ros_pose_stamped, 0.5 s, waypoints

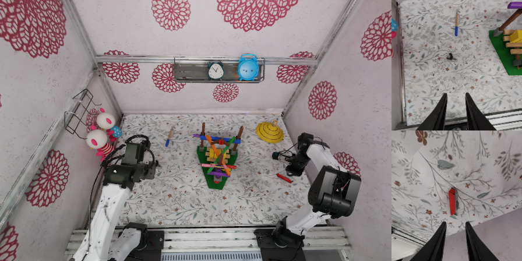R 284 -429 74, -1 -7 -100, 83 -56 3, 34. L 248 272 210, 50 -7 -86, -15 -99 -1, 33. Camera -93 83 909, 62 -3 -79, -2 -100 2
right_pose: {position: {x: 0.2843, y: -0.4294, z: 0.0738}, orientation: {x: 0.884, y: 0.466, z: -0.019, w: 0.029}}
right_gripper: {position: 0.0342}
left_pose: {position: {x: 0.2481, y: 0.2718, z: 0.2096}, orientation: {x: 0.962, y: -0.073, z: 0.261, w: 0.014}}
left_gripper: {position: 0.0332}

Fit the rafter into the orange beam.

right_pose: {position: {x: 0.2735, y: -0.4257, z: 0.0657}, orientation: {x: 0.878, y: 0.478, z: 0.005, w: 0.002}}
right_gripper: {position: 0.0353}
left_pose: {position: {x: 0.2481, y: 0.2718, z: 0.2096}, orientation: {x: 0.963, y: -0.073, z: 0.260, w: 0.014}}
left_gripper: {position: 0.0339}
